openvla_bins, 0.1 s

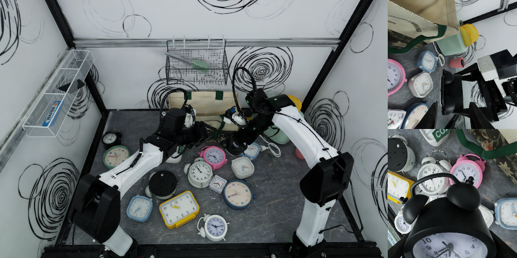R 170 55 826, -43 54 72, 61 -42 68, 85. L 65 15 797, 81 -10 57, 47 -48 -74, 41. Camera 886, 0 -64 -77

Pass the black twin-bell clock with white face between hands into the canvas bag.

128 129 128 127 128 128 194 128 128 128 128 128 128 109
